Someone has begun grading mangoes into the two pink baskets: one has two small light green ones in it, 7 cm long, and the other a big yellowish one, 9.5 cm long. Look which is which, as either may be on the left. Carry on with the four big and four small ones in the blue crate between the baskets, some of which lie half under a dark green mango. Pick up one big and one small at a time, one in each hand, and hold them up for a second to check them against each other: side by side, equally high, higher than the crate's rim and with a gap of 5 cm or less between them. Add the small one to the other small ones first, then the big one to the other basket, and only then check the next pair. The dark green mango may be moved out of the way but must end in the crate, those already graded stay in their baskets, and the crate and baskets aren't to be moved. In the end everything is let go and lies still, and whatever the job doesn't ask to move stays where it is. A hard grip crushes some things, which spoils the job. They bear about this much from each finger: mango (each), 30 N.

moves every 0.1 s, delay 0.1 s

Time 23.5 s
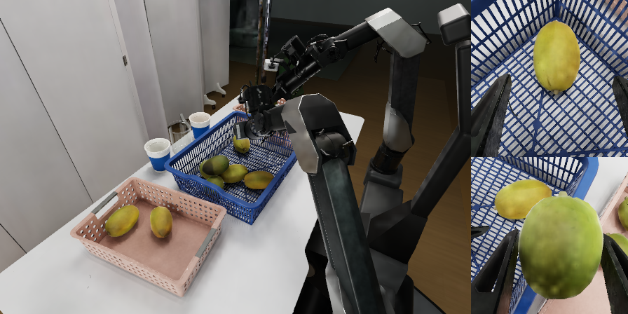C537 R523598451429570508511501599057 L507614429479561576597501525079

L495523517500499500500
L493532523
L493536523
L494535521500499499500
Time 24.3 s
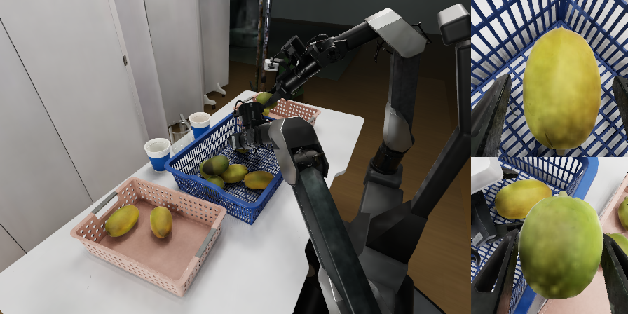C537 R523598451429570507511501599057 L504632441478561576596500527078

L499503504500500500486
L500501502501500500486
L500500500501500500486
L500499500500500500486
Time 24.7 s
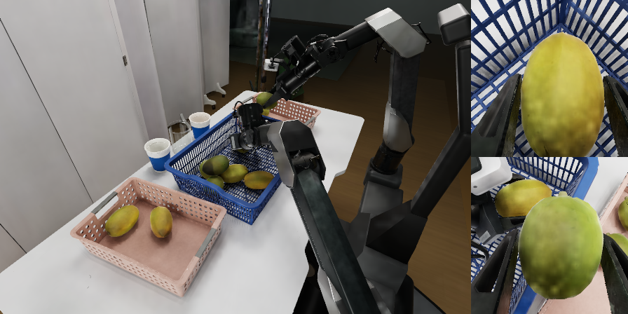C537 R523598451429570507511501599057 L503633443478561576596500527061

L500500500500500500486
L500500500500500500493
L500490498500500500493
L501480495500501500493
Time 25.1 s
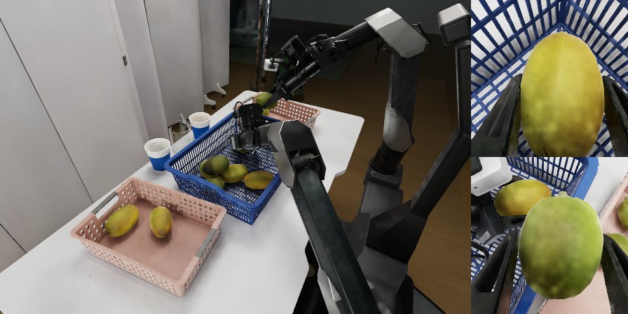C537 R523598451429570507511501599057 L503633443478562576596500527059

R498499493499499500490 L502460484499501501490
R497499485499498500490 L503442475500501503490
R494498468498495499490 L503431460500503505490
R491498455497492499490 L502432447499504506490
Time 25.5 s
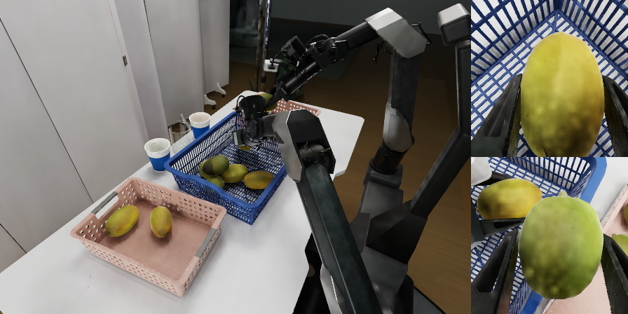C537 R522598446430571505509503600057 L506619433479565573597504524059

R489498446497490499490 L500443438497504506490
R488500444497491499490 L501452437496504505490
R490500454497492499490 L501462448496503504490
R493501465498494499490 L500468460498502504490
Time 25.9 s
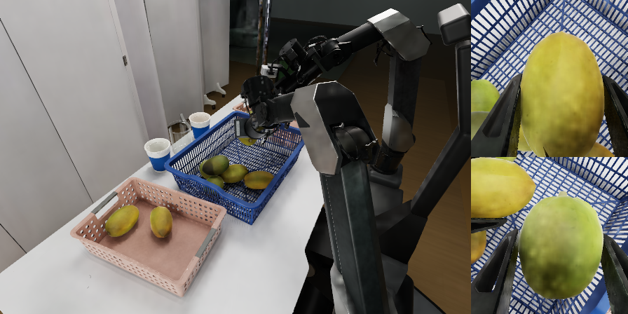C537 R518597426430571493497507600057 L508603410479569569598512518059

R496502480499497499490 L499478476500502503490
R497501487 L499486484
R498501494 L498492493
R498502497 L498494497
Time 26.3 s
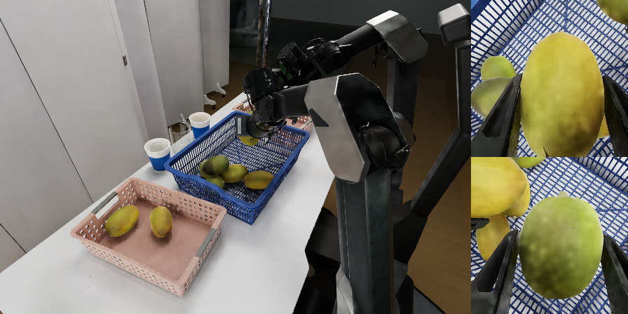C537 R517597421430571490494508600057 L508598404479570569598514516059

R499502499 L498494500
R499502500 L498494500
L498494500
L498494500
L498495500
L499496500
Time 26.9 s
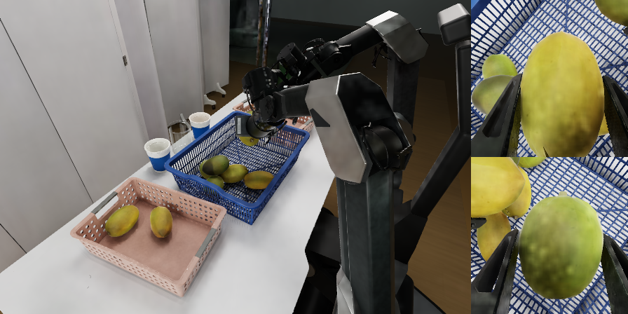C537 R517597420431571490494508600057 L508598403478569569598514516059

L499497501
hold
hold
hold
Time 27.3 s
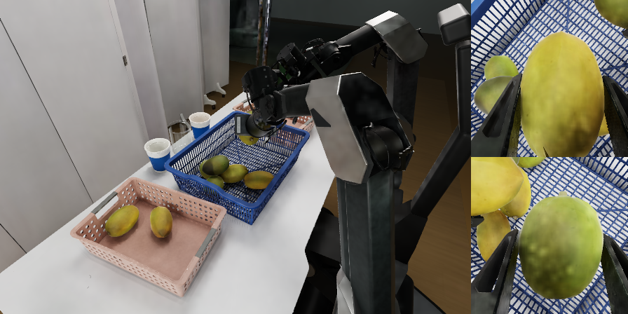C537 R517597420431571490494508600057 L507597403478569569598514516059

hold
hold
hold
hold
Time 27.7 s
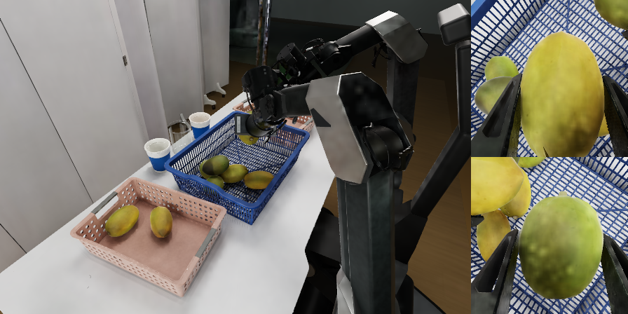C537 R517597420431571490494508600057 L507597403478569569598514516059

hold
hold
hold
hold
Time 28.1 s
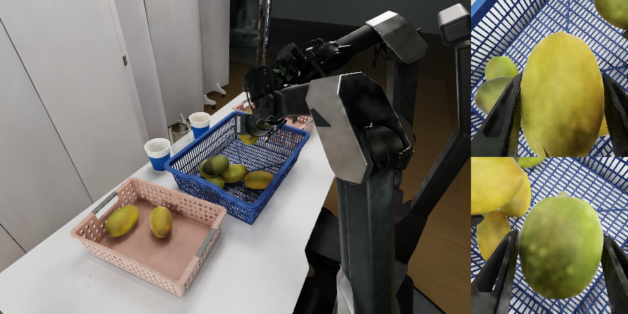C537 R517597420431571490494508600057 L507597403478569569598514516059

hold
hold
R505500507500499499490 L496501493499497500490
R510500515500499497490 L491501486498495500490
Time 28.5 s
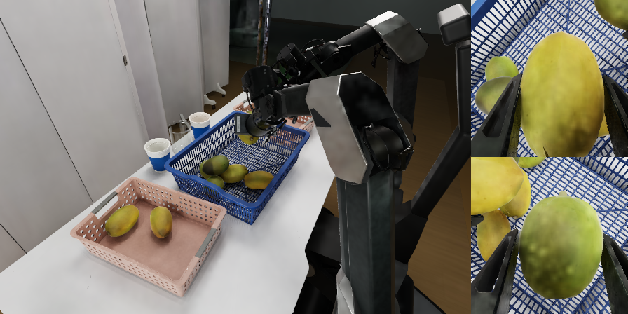C537 R517597420431572490494508600057 L507597403478569569598514516059

R521500533500500495490 L482500471498490499490
R528499545501501494490 L475498460498485499490
R535502557501502492490 L467497449498481499490
R539507561500502491490 L464499444497480499490
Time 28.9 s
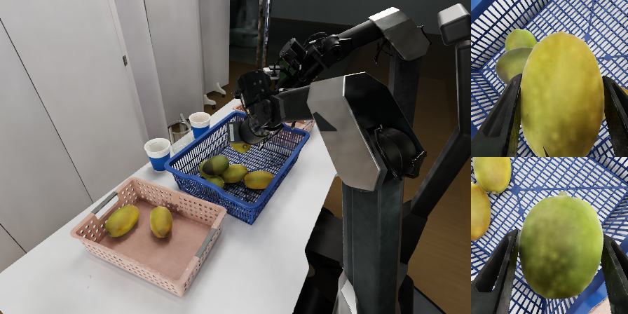C537 R527598434438578489492507599057 L498597390468571562593514533059

R539519562500503490490 L462501440497479499490
R538528558500503489490 L463504439497479498490
R532544548500502489490 L464508440497478498490
R526556541500503489490 L464511440496478498490
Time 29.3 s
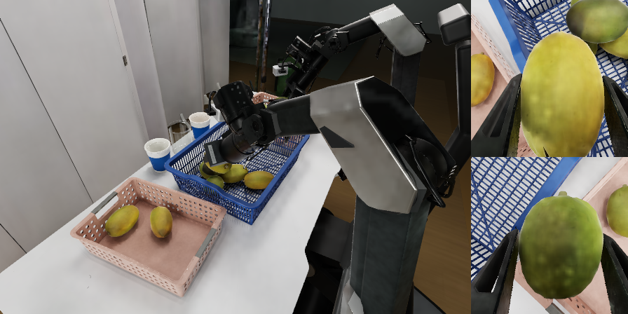C537 R538605454446584491494506600057 L485598370454573550583514554059

R517561525499502491490 L465515441496479498490
R510558513499502493490 L464517441497478498490
R504545504500501496490 L466519445497479498490
R502535500 L469519448497480498490
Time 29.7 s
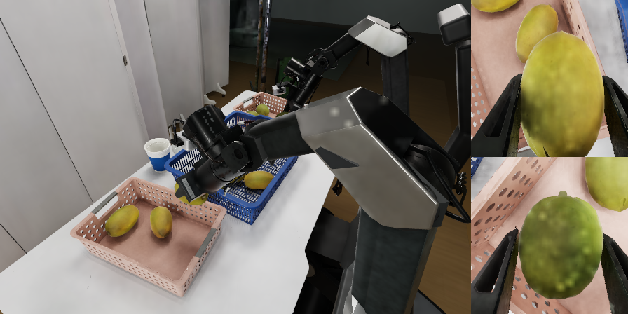C537 R544628463455589493497506600057 L470604346443576530562516577059

R501522499 L477517460497485498490
R501516498 L483515470497489498490
R501510498499500499514 L490510482498493499490
R501506499499500499513 L493507488499495499490
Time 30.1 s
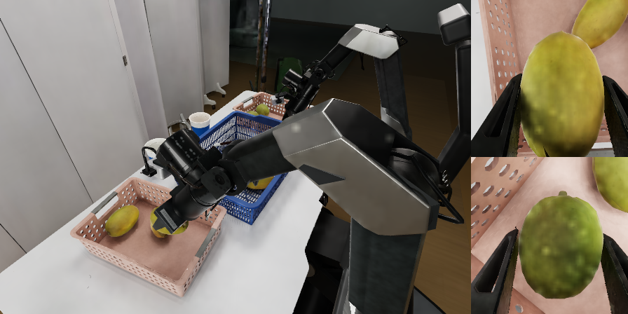C537 R543633463455589493497506600058 L462608335441578520550517585059

R502504499499500499510 L498504494
R502503499 L499503497
R502503499 L501502499
R502503499 L501502499
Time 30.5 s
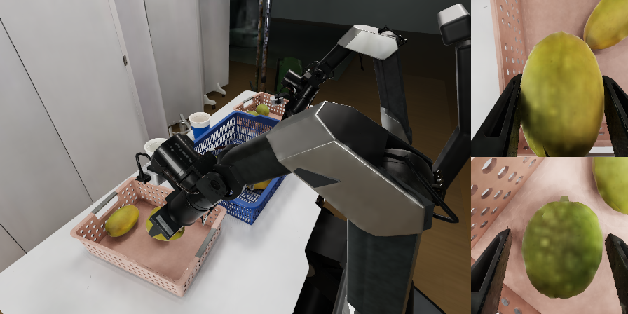C537 R543634463455589493497506600069 L461609332440578518548517586059

R502503499 L501502499
R502502499 L501502499
R501501499
hold
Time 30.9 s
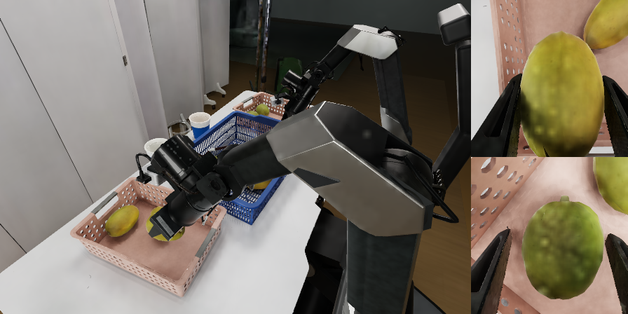C537 R543634463456589493497507600069 L461609332441579518548517586059

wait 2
R502492500 L498510500502497500490
R503484500 L495519501503495501490
R500464499500498502500 L492537501504492501490
R496447497500497505500 L491550501506490500490
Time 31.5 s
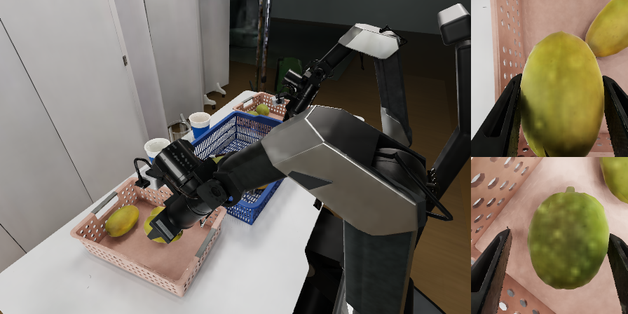C537 R545630462458590491497509600069 L458614333437575517541513590059

R486438487499496507508 L494549500504492499490
R479437477499494508508 L496540499502496498490
R468448462499492509505 L496524499
R462458454500492510500 L496514500
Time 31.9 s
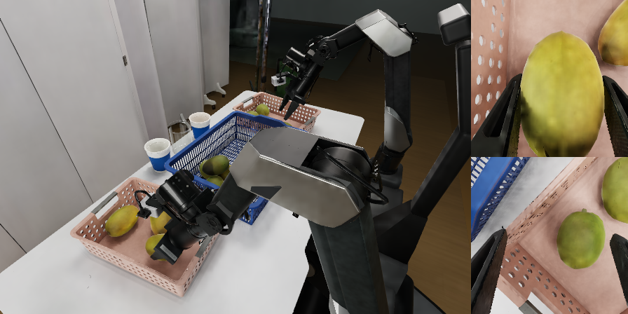C537 R539611456452587486491511599076 L457630333437576515534509594059

R458474446501492509500 L498508500500500500514
R457484444502492509500 L500505500500500500513
R456494442502492508500 L501503500500500500509
R457498442502493508500 L502503499
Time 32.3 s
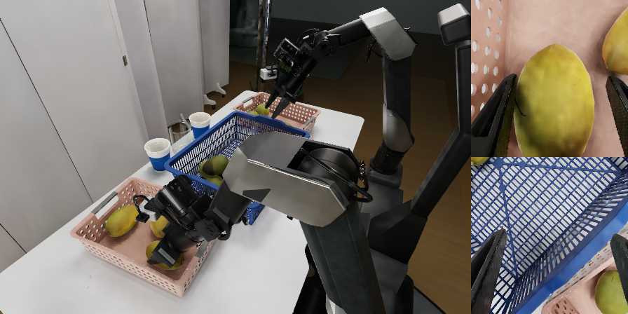C537 R524601437443580482482509598076 L455631333435575516533509594070

R456500442503493508500 L505496499
R457502442503494508500 L508490499
R458503443503494508500 L511473499
R460504445503494507500 L513461499
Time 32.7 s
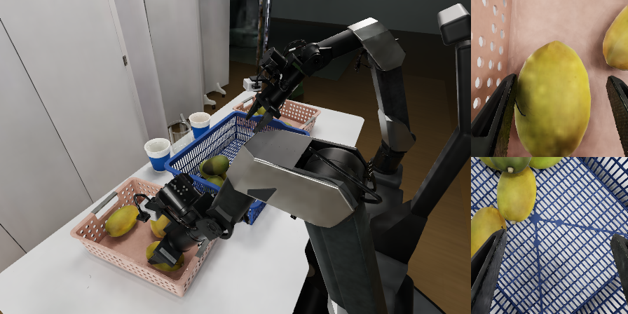C537 R506602413436574481473502596076 L457628332437576515533509594070

R468503457502495506500 L512449501
R475503467501497505500 L510447501
R485501480501499503500 L508458501
R490499487 L506468501
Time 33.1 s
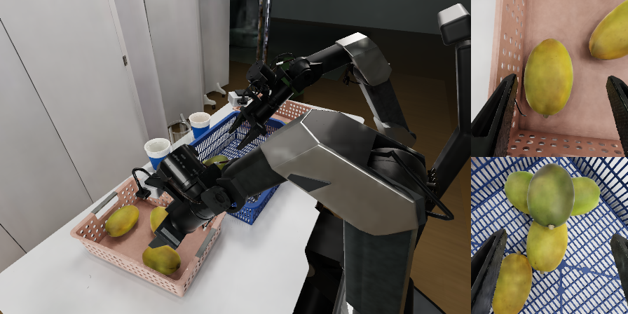C537 R496603400432571479469498595076 L460611331436575515533509594070

R495498493 L505482501
R498498497 L504490501
L504497501
L503500501
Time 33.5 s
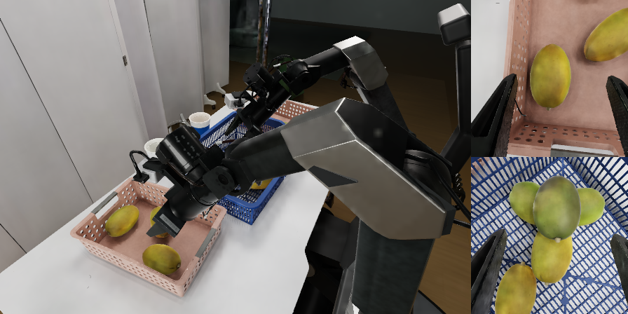C537 R494603398432570479469498595076 L461604331435575516533509594070

L503502501
L503502501
L503502501
L503502501
L502502501
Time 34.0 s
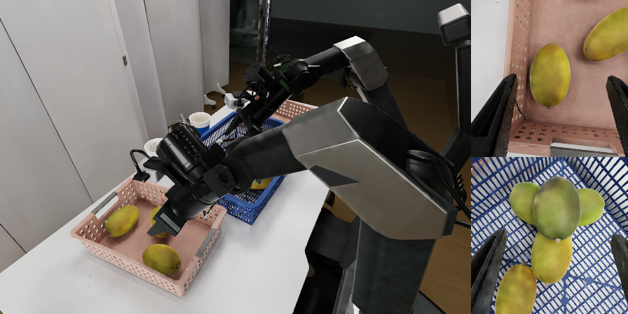C537 R494603398432570479469498595076 L462604332436575516533509594070

hold
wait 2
R496506500500500500505
R493512498500501500505
R486525496500502499500
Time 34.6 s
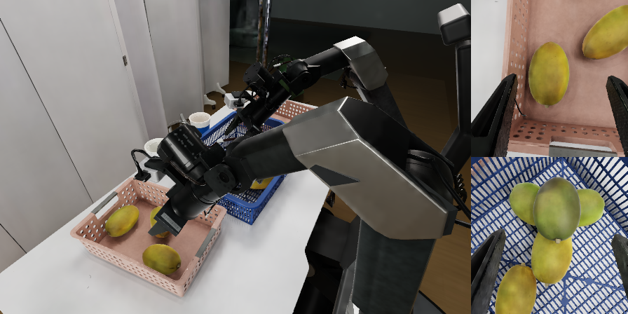C537 R493604398431570480469498595081 L462604332436575516533509594070

R481536494501503498500
R480539494501503498500
R482538494
R485528496500501500500
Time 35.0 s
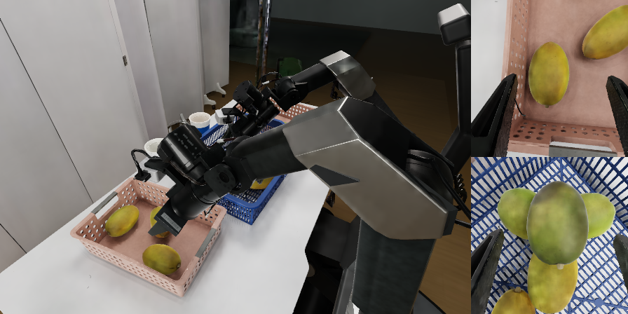C537 R487615396432571483473497596081 L462604332436575516533509594070

R488521498
R492514498500501500493
R495509499500500500493
R497505499500500500486
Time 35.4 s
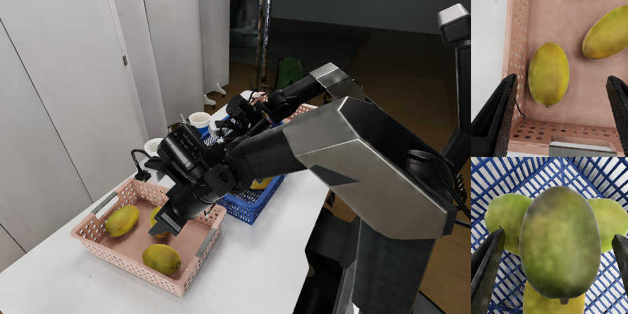C537 R483622395432571484474497597077 L462604332436575516533509594070

R499503500500500500486
R499501500500500500486
R500501500500500500486
R500501500500500500486
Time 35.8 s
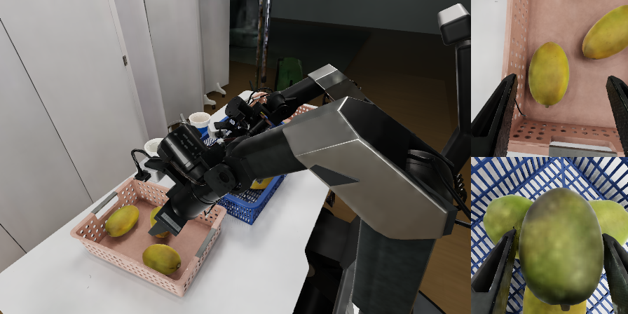C537 R483623395431571484474497597059 L462604332436575516533509594070

R500501500500500500486
R502492501500500500493
R504483501499500501493
R514476508499500502493
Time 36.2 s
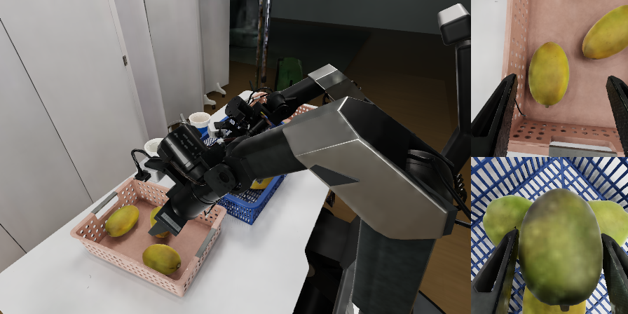C537 R484622395432572484474497597058 L462604332436575516533509594070

R521469514499501504490
R532471525499502505490
R539478533499503506490
R549490541499504504490
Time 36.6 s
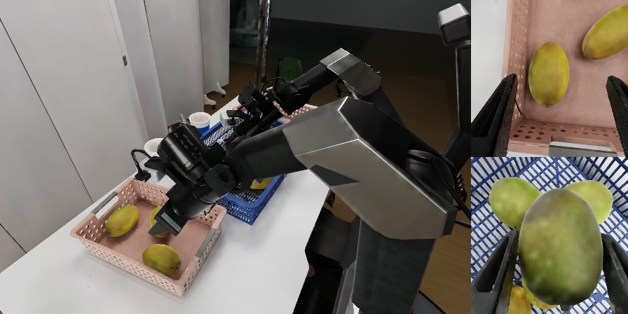C537 R492615400429569483475498597058 L462604332436575516533509594070

R553496542500504504490
R545497536500504504490
R535496528499503503490
R520495517500502503490
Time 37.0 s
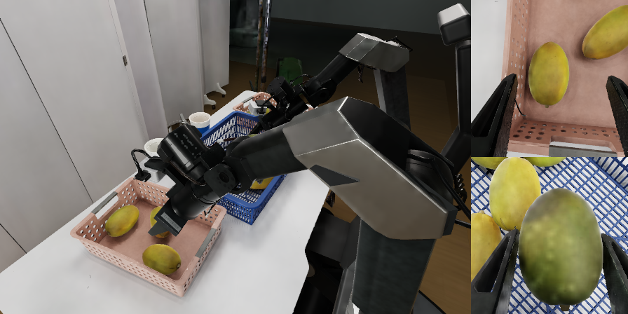C537 R512616415426566486480498598058 L462604332436575516533509594070

R512495512
R504495505
R501495502
R499494502
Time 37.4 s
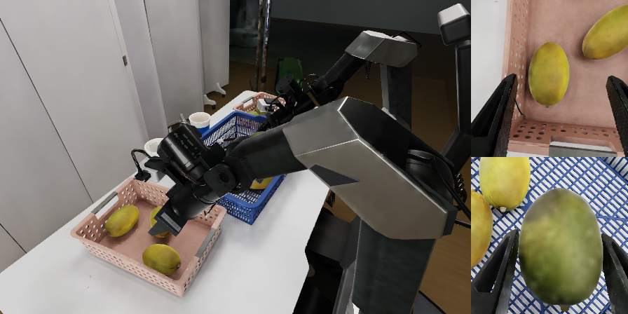C537 R515616418426566487481498598057 L462604332436575516533509594070

R499494502
R499494502
R499494501
R499495501
